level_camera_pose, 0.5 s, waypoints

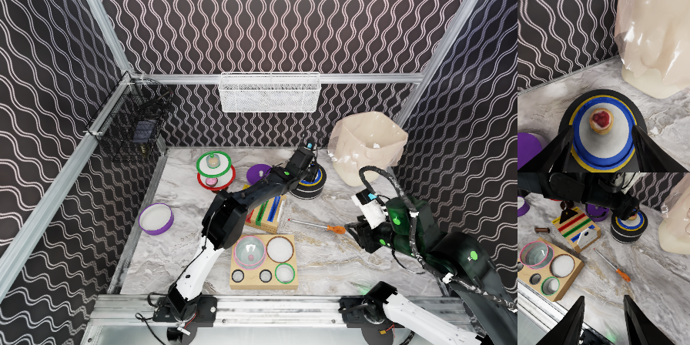R 260 587 295, -36 69 62, 86 0 50, 44. L 191 712 618, 44 52 73, 86 -2 -51, 66. Camera 870, -1 77 63, 100 1 0
R565647324464569562586500550044 L548678404544552573586498449066

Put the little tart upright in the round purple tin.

R565647324464570562587500550045 L550690409542558570586499449067
